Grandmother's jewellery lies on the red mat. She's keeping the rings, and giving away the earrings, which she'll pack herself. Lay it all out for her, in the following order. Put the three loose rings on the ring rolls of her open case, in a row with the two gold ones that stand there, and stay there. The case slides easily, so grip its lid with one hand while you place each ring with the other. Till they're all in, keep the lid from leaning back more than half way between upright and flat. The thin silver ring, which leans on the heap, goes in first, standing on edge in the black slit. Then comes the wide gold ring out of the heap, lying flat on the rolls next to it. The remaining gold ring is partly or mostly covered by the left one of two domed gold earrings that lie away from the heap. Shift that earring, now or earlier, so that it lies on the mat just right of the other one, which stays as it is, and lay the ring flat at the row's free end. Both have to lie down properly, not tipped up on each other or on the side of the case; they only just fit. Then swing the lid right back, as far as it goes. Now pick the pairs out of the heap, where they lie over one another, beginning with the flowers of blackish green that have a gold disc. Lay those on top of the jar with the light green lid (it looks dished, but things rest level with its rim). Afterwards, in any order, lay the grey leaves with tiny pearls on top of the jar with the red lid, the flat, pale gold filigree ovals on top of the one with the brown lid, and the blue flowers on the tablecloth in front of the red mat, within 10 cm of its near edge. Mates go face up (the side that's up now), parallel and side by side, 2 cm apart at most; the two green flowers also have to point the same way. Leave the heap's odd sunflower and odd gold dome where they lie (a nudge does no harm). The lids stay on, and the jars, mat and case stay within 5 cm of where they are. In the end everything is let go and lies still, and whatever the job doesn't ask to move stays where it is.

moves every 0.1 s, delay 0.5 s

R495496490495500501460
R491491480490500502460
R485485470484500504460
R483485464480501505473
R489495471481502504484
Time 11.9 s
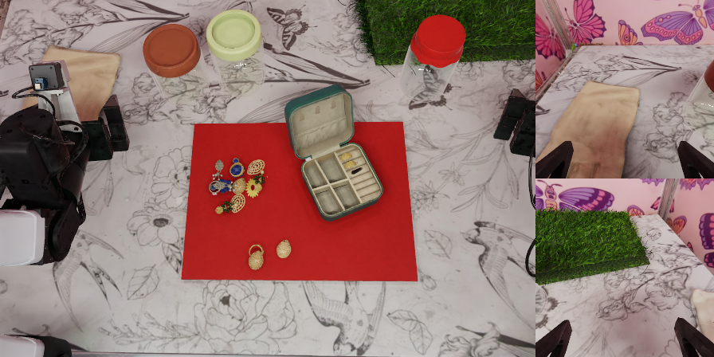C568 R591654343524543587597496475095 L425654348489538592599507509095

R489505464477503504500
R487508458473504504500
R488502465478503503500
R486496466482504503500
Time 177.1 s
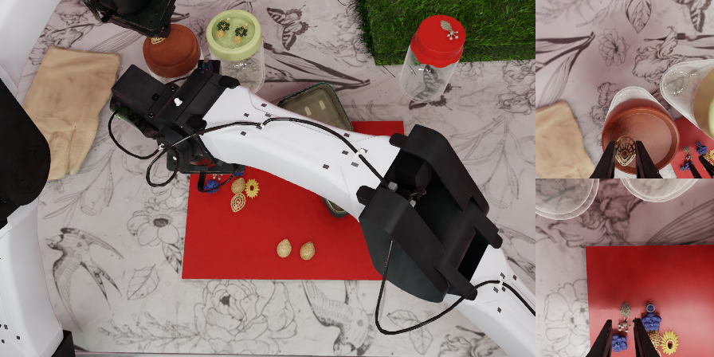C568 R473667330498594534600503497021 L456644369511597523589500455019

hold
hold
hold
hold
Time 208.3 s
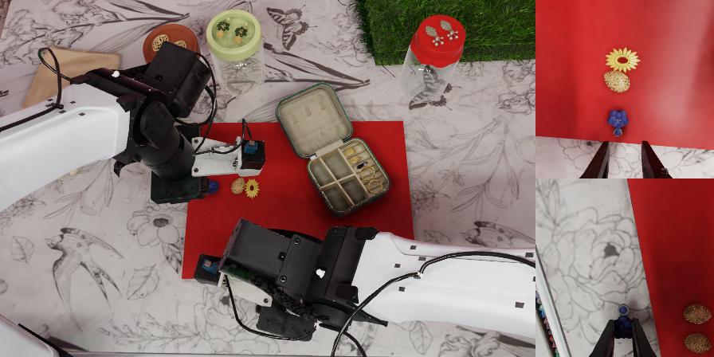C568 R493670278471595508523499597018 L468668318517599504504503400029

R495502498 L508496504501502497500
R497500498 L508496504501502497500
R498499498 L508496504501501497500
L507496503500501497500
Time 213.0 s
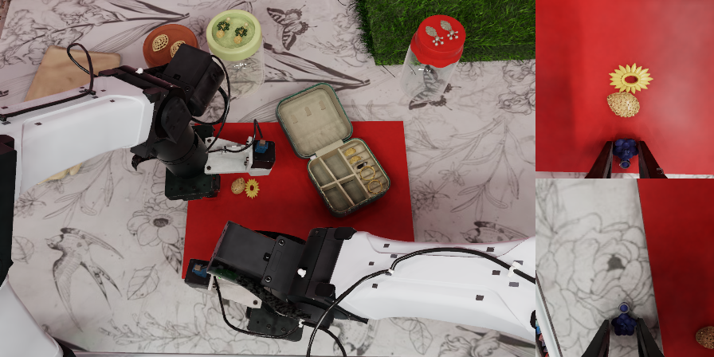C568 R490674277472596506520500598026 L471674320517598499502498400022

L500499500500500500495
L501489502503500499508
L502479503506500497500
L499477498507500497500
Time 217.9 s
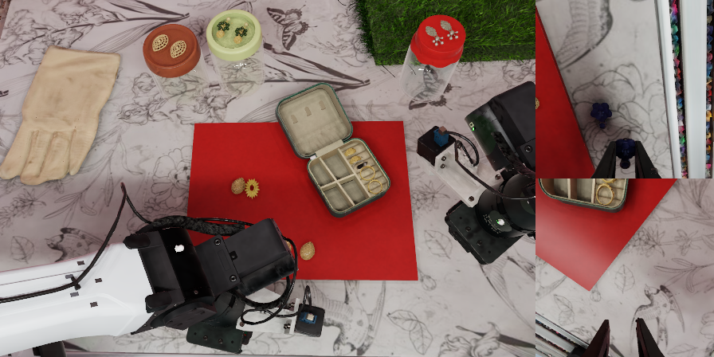C568 R553654296488598513579501561026 L485669271517598498478502402017

R495489509505499502500 L505498498
R496490508505500502500 L504498498
R497492506504500502500 L503498498
R498495503 L503499498
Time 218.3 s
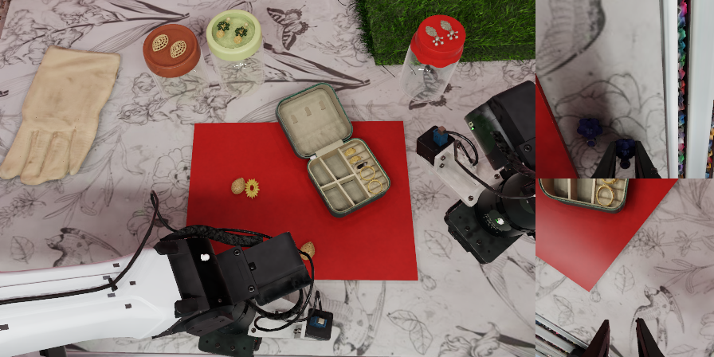C568 R553654296488598514579501561026 L487672270514599497481500402017

R499497501 L502499498
R499497501 L502499499
R500499500
hold
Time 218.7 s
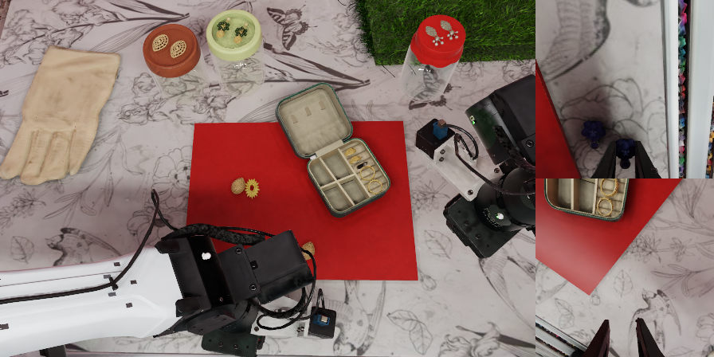C568 R552652298487598517579500561026 L487672270515599497482500402017

hold
hold
hold
L502501500
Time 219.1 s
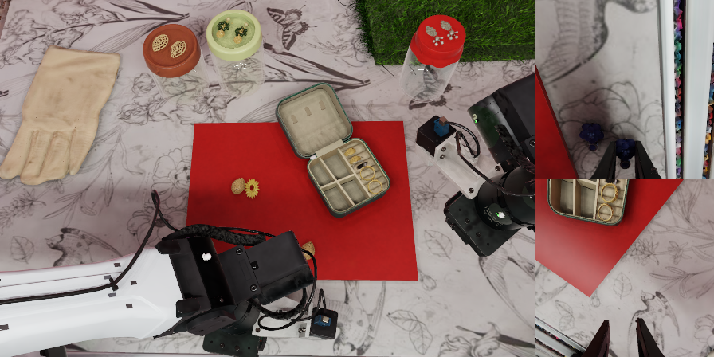C568 R552651299486597518579500561026 L488672270516599496482499402017

L504502500500501501500
L505504500
L505506500499501503500
L502507499499501503500
L501507499499500504500
L499505499
L498504500
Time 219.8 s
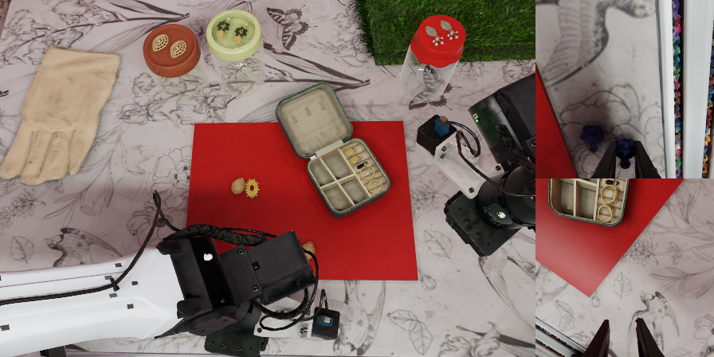C568 R552651299486597519579500561026 L489672270516599496482499402017

L496503500
L496503500
L496503500
L496503500
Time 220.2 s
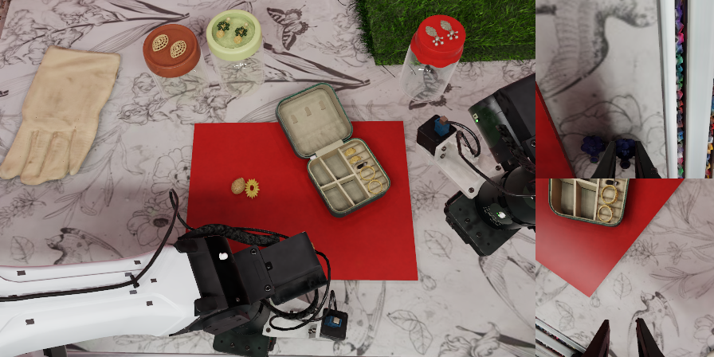C568 R552651299486597519579500561026 L491673270515599495481498402017

L497503500
L497503500
L498502500
L498501500
L498501501
L498501500
hold
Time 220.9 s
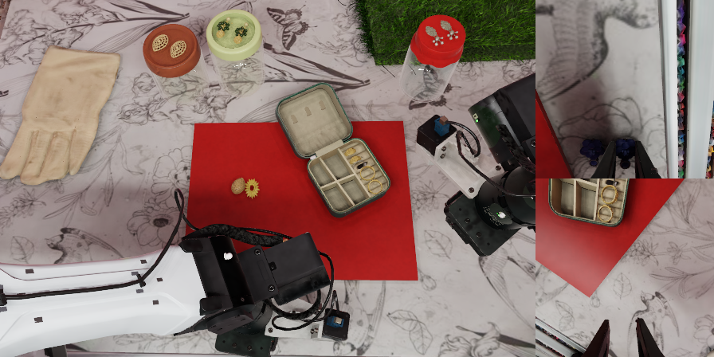C568 R552651299486597519579500561026 L491674269513599495481498402017

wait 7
L499502500
L499504500499500501500
L499504500
L500503500
L501501500500501500514
L501500500500501500507
hold
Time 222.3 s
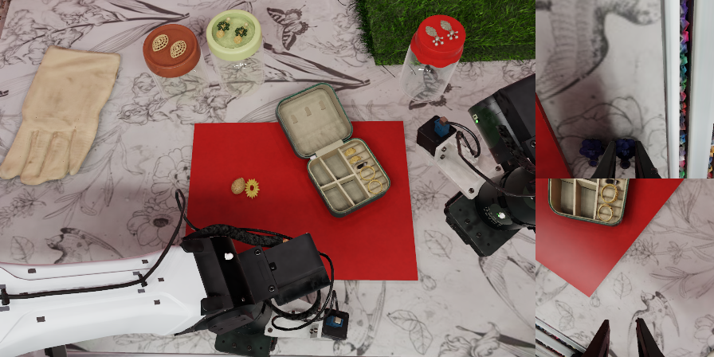C568 R552651299486597519579500561026 L491674270513599495481498402017

hold
hold
hold
hold
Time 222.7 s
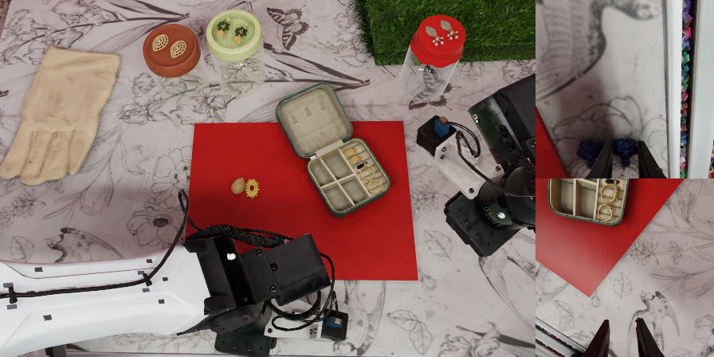C568 R552651299486597519579500561026 L490675269512599495481497402025

L503490501501500496500
L504481502503500492500
L493478499503499492500
L482478495502498493500
L472477499501493496500
L468476506500488498500
L469469516500483498500
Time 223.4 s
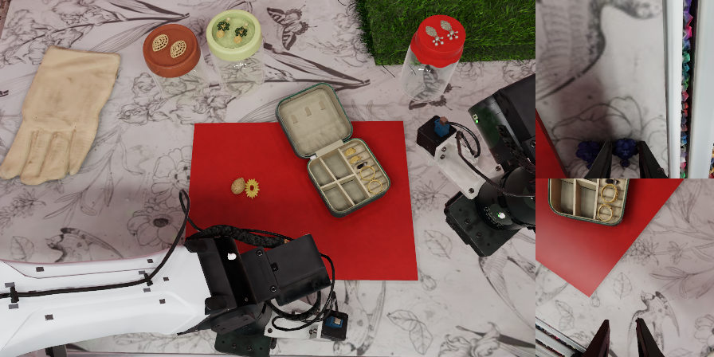C568 R552651299486597519579500561026 L490674270512599495481497402024

L469464520500480497500
L465470520499480499500
L463475519499481499500
L472483513498486500500
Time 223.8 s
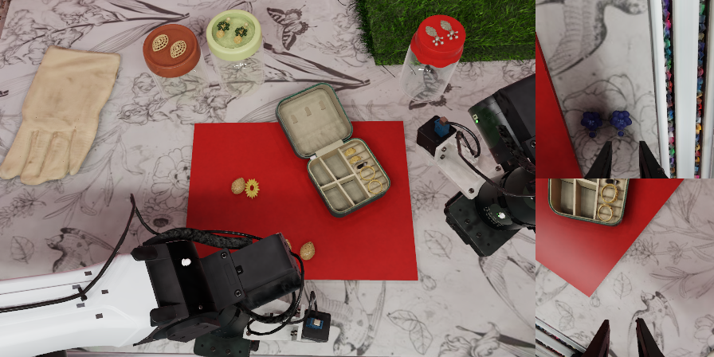C568 R552651299486597519579500561026 L486668269519598498484501401024

L474487511498488500500
L476489510498490499500
L478488512499490498500
L485488509500494497500
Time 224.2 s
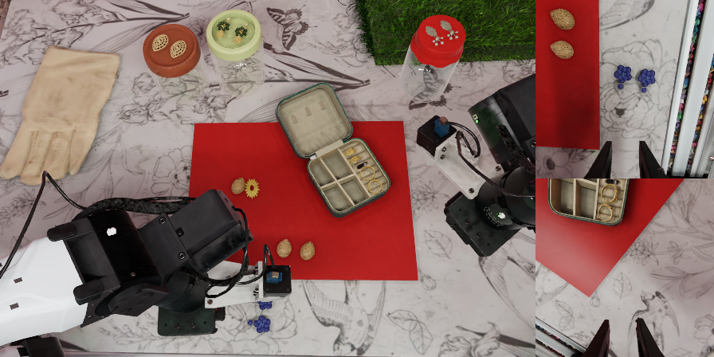C568 R552651299486597519579500561026 L475659277521598503505502400024

L489489506500496497500
L492489506501497497500
L493488507502496497500
L495489507502497497500
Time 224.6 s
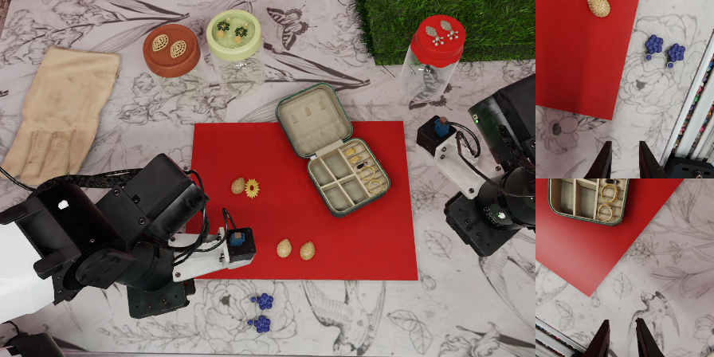C568 R552651299486597519579500561026 L466657282518598504522500402024

L496489506502497497500
L497490506502498496500
L500490504502499496500
L502490503502500496500
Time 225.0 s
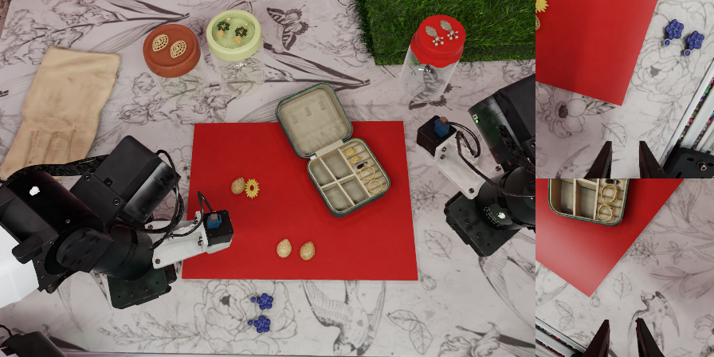C568 R552651299486597519579500561026 L461656285517598504529499404024

L505492504502500496500
L507494507502500496500
L507494507502500496500
L507494507502500497500
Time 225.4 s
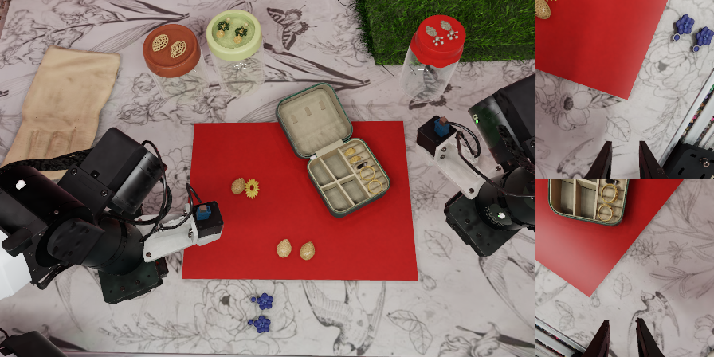C568 R552651299486597519579500561026 L458656286517599505532499405024

L506493507502500497500
L506493507503500496500
L506493506503500496500
L505493505503500496500
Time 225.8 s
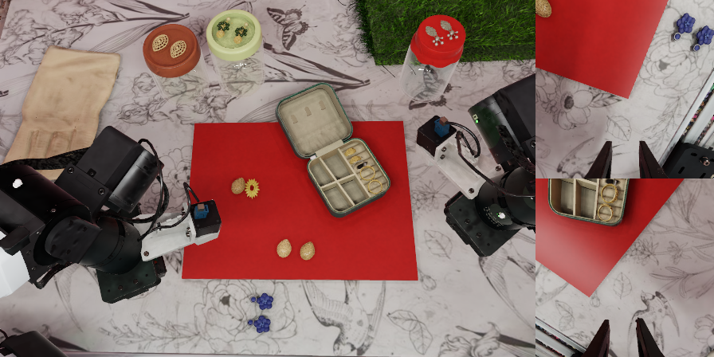C568 R552651299486597519579500561026 L458656286517599504532499405024

L505493505502500497500
L504494504502500497500
L502496502
hold
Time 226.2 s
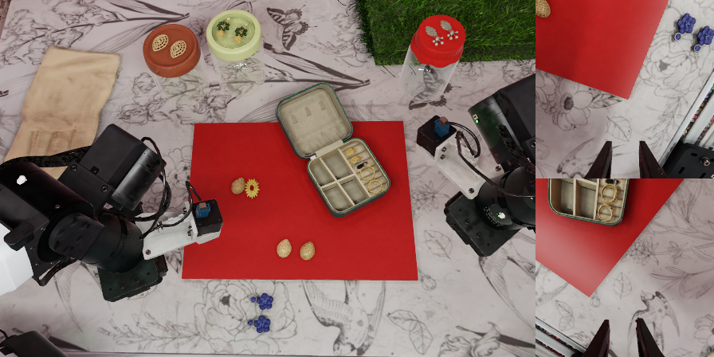C568 R552651299486597519579500561026 L458656286516599504532498405024

hold
hold
L499502499
L499502499
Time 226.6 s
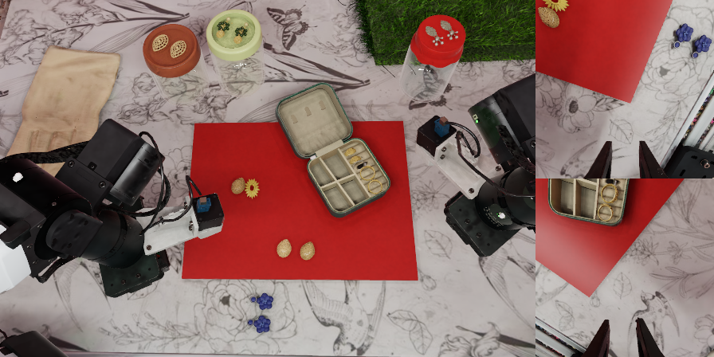C568 R552651299486597519579500561026 L459654288519598506532499405024

L499502499
L499502499
L499502499
L499502499
L500502499
L500502499
L500502499
L499502499
L499502499
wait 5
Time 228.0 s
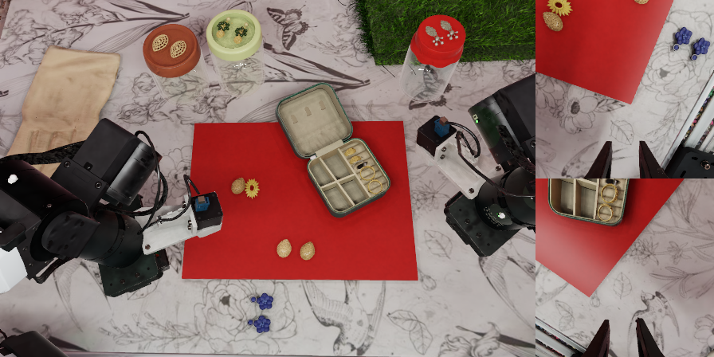C568 R552651299486597519579500561026 L459654288520598506532499405024

hold
hold
hold
hold
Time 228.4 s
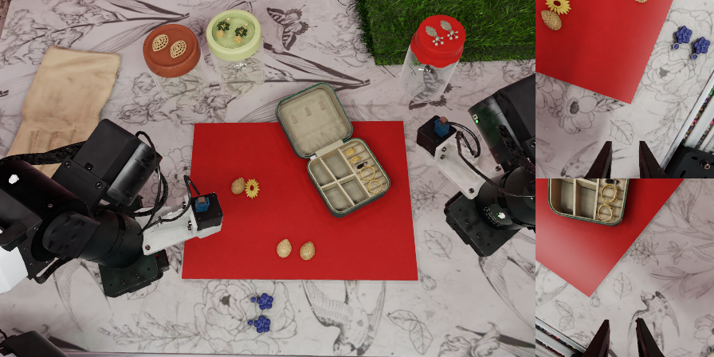C568 R552651299486597519579500561026 L459654288520598506532499405024

hold
hold
hold
hold
